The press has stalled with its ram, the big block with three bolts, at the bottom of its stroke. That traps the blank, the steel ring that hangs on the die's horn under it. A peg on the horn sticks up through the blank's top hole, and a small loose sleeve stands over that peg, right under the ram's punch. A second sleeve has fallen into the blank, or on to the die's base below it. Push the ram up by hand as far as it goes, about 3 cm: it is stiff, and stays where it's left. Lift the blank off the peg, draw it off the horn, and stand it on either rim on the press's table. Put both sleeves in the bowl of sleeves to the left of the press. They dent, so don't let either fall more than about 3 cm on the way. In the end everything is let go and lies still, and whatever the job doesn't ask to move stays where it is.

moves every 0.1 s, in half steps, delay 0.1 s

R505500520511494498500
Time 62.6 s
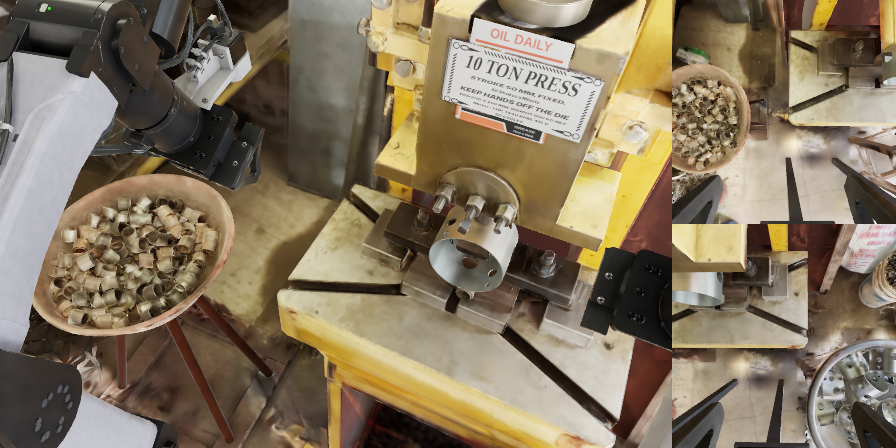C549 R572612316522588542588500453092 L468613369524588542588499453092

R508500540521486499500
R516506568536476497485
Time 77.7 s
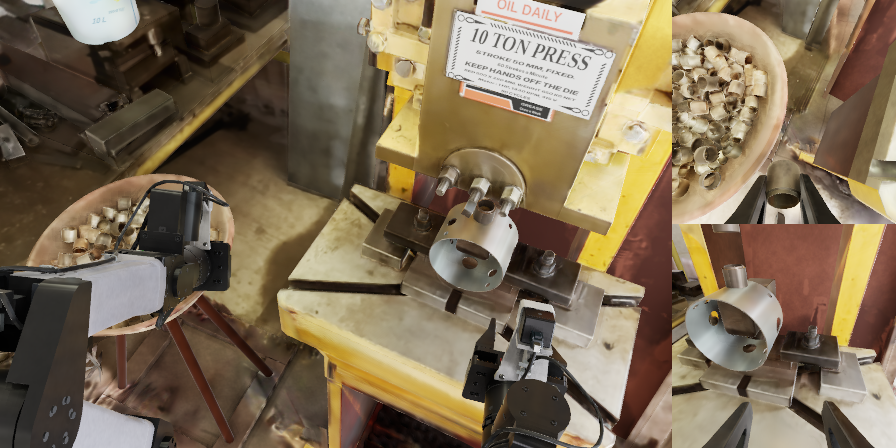C549 R557657344529516594596500471052 L450677385504576565600499495025

R497448514532552494500 L376520565485496502490
R500448531532544494500 L370532571488494503490
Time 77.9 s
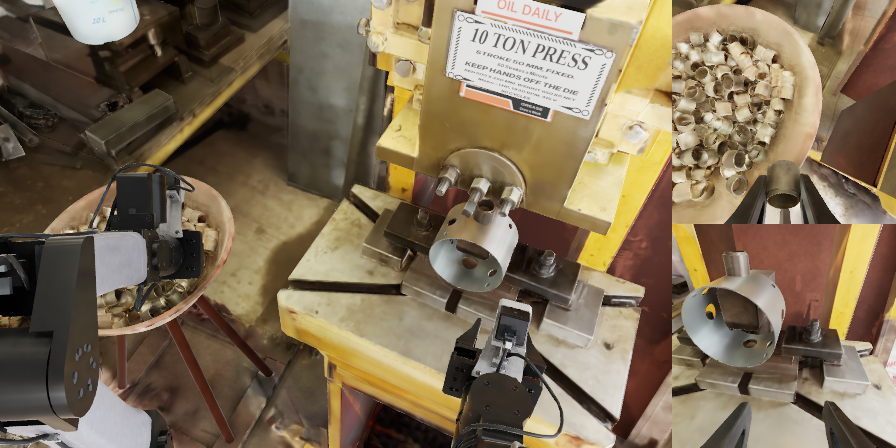C549 R553660345536517592593498464053 L439678389500579561600499501025

R505446546531536497500 L371540577492494503490
R529458558525524499500 L387560579498494504490
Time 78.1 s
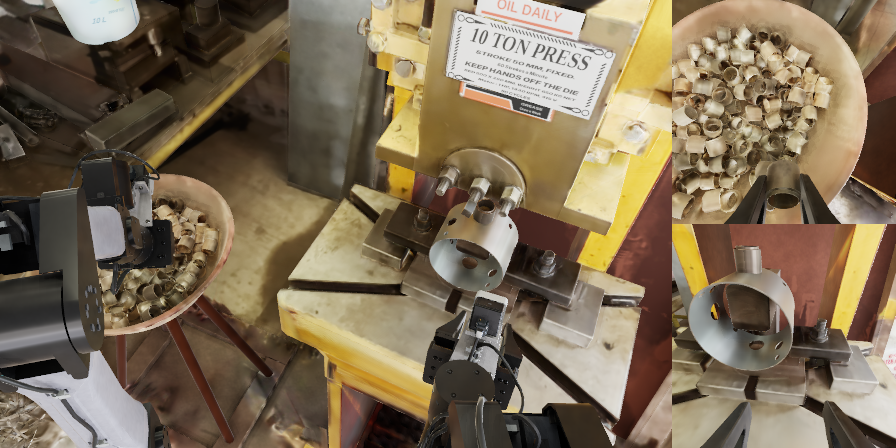C549 R549660350543515589590496457053 L424682396496582557600499508025

R541474566516514499500 L397570580502492503490
R551474567514510500500 L429578568508496505490
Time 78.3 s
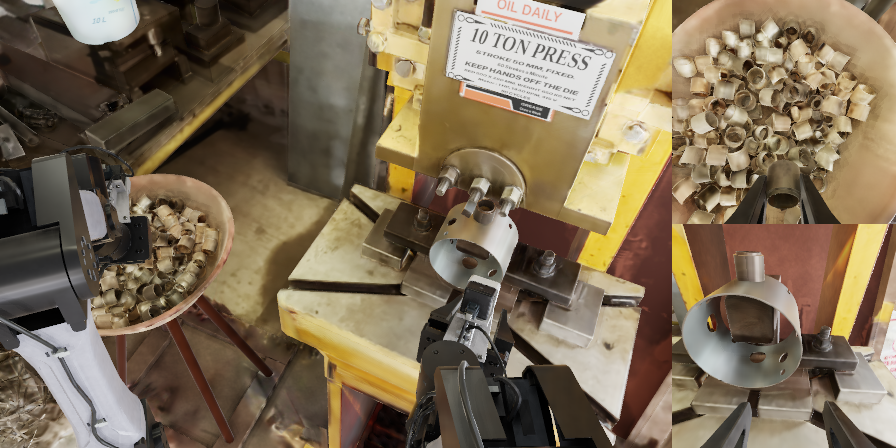C549 R550660355545513588589496455053 L417688399494584553599499511025

R553474563514508500500 L451574558512500504490
R543474546512506500500 L476556541512504504490
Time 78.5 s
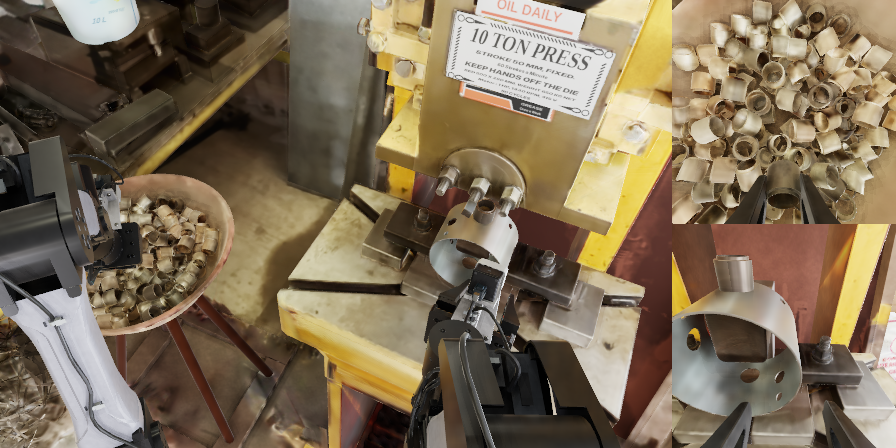C549 R554660361548511587587497452053 L412696401494586550599499514025

R531482530510504501500 L488540533512504504490
R517486513507502500500 L491512534515506505490
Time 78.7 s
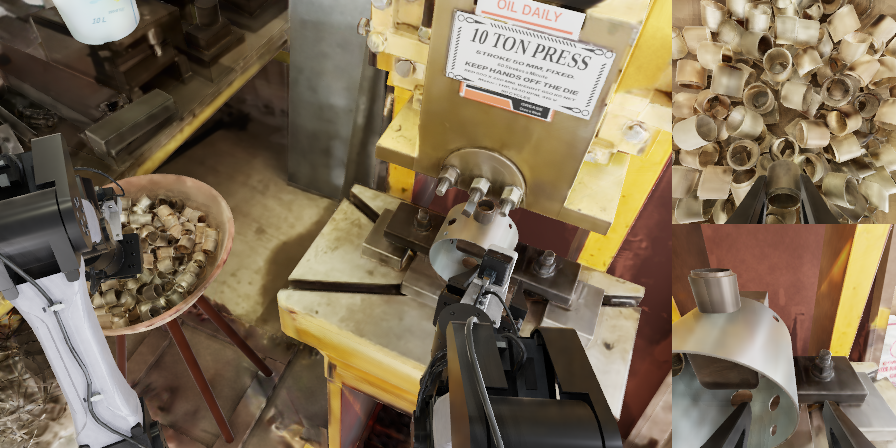C549 R557659365550510586587498450053 L411703401494587549599499515025

R512486504507502500500 L492498533515504505490
R512484500507502500500 L495496529512504504490
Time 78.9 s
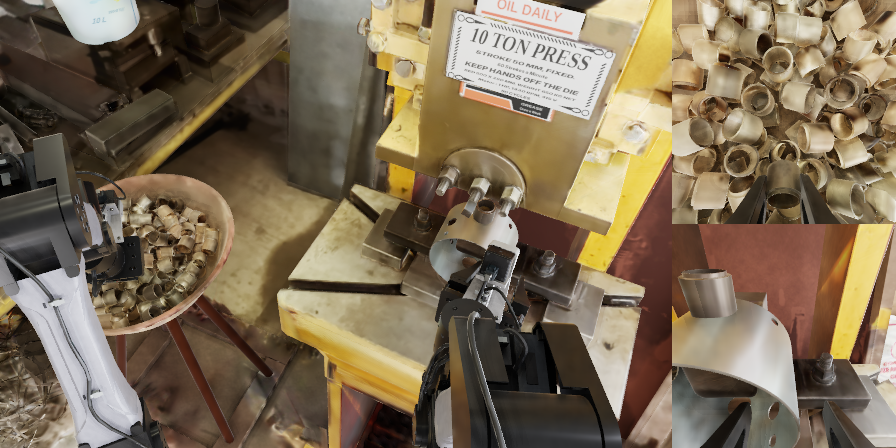C549 R558659366550510586587498450053 L410704402494586550599499514025

R512482500509502499500 L494498525511504503490
R512482500509502499500 L496498524509504504490
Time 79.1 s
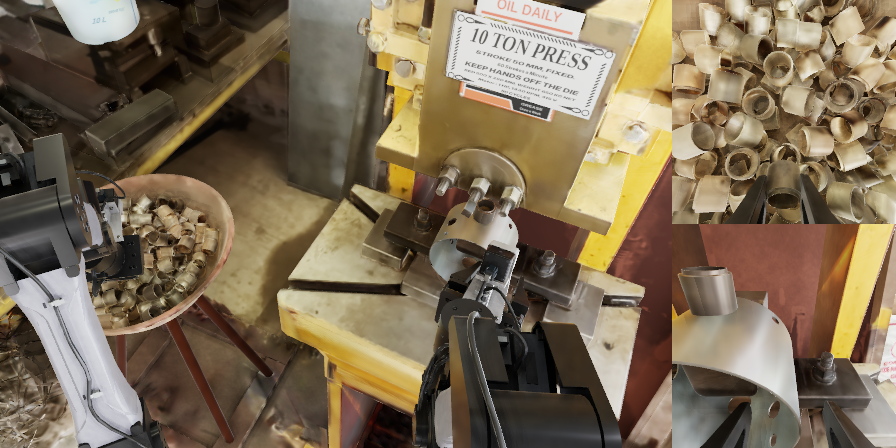C549 R558659366549510586587498451053 L410703402493586551599499514025

R512482500509502499500 L496498524509504504490
R509480499509502499500 L497498521508504502490
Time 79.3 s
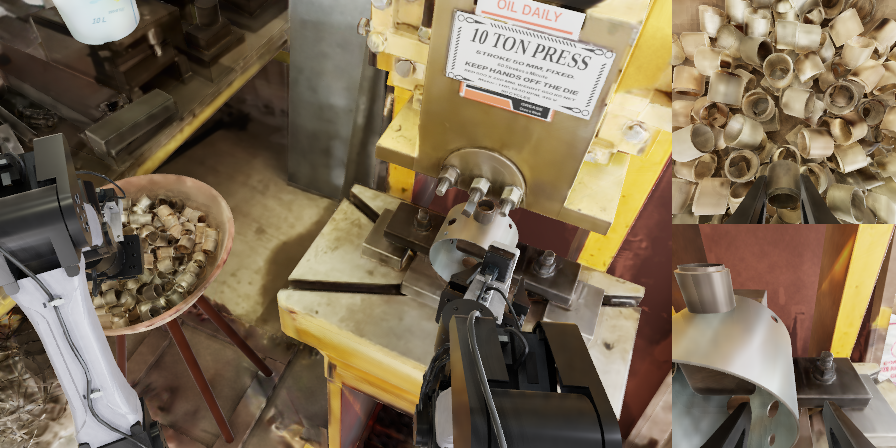C549 R558660366550511586587498450053 L410704403493585552599499514025

R506480501509502499500 L497496518508504502490
R501480502509500499500 L498494515506502501490
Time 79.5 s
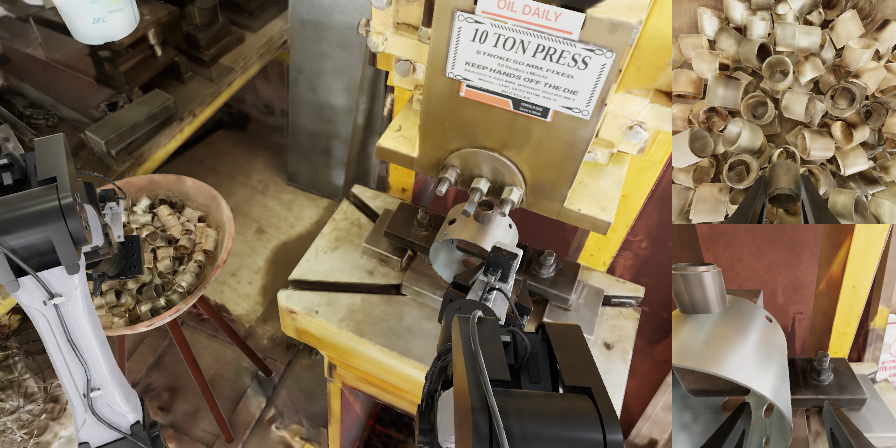C549 R559660366550510586586498450053 L410704404494585553599499513025

R501482502507500500500 L497492511
R500486500 L498492508
